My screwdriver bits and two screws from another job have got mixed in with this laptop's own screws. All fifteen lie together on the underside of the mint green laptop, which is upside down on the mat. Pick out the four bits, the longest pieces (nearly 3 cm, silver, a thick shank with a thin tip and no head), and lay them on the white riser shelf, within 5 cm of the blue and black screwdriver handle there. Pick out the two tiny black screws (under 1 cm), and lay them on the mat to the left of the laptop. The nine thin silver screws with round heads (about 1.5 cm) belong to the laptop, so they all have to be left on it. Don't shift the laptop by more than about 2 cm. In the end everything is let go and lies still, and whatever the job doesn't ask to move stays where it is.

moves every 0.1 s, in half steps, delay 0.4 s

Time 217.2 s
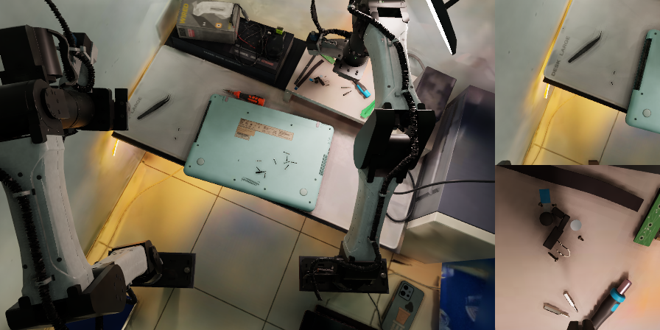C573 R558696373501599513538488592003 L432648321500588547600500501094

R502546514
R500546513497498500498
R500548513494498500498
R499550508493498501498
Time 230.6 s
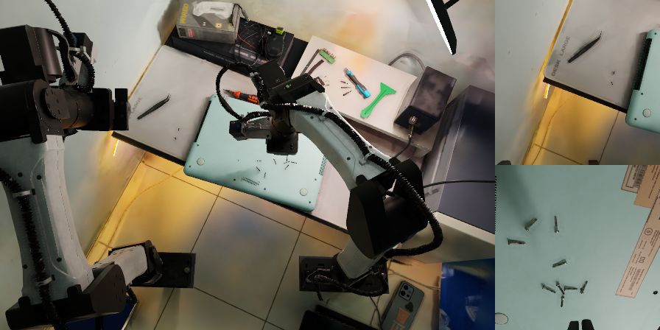C573 R518698327498600504506496600002 L432648321500588547600500501094

R553496544502520499498
R552508543499520498498
R554516546496520498498
R565516558499524498498
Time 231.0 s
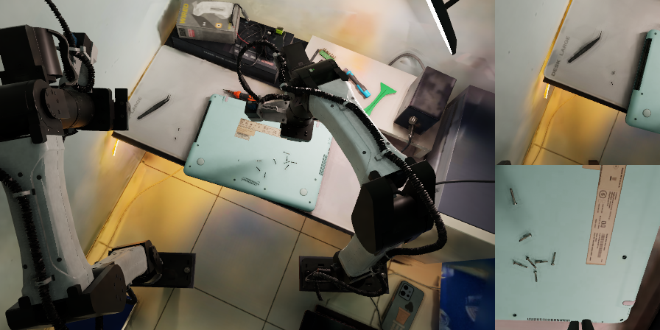C573 R525692334497600509517492598002 L432648321500588547600500501094

R556516547499522498498
R553516547500520500498
R554518551500522500498
R565520565500526500498
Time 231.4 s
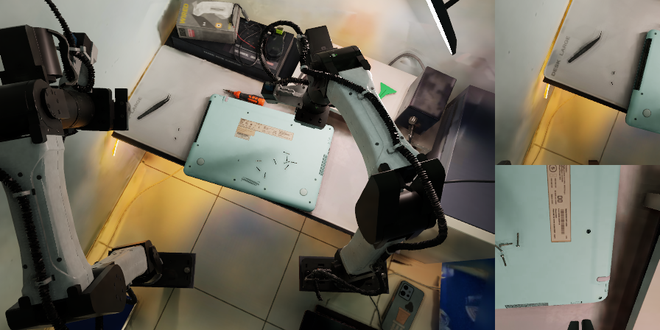C573 R534689342497599512527489596002 L432648321500588547600500501094

R558522550500524500498
R556524547500524500498
R555524550500524500498
R567522567501530502498
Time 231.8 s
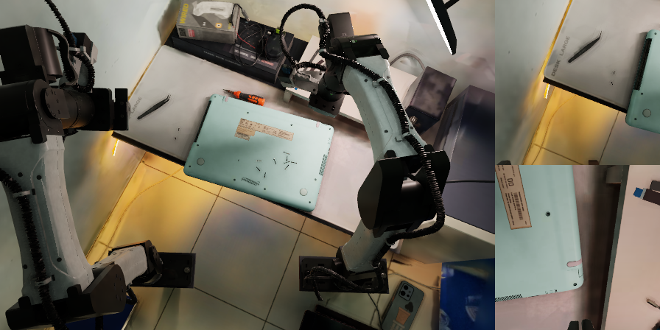C573 R542688349498599515537487592002 L432648321500588547600500501094

R560524552501528502498
R558526547500528503498
R557526549500528503498
R567524567503532503498
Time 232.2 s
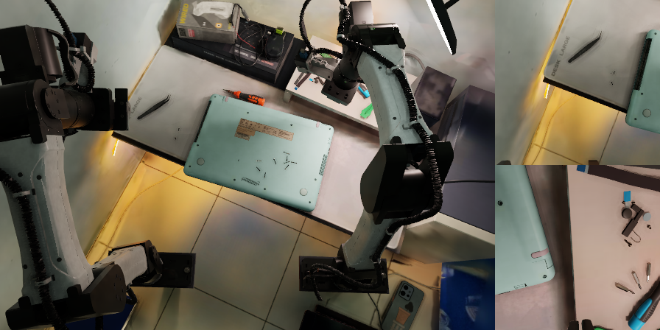C573 R550688357499598518545484588002 L432648321500588547600500501094

R557528549500528503498
R559534545498530504498
R557538546498530504498
R567540561501534504498
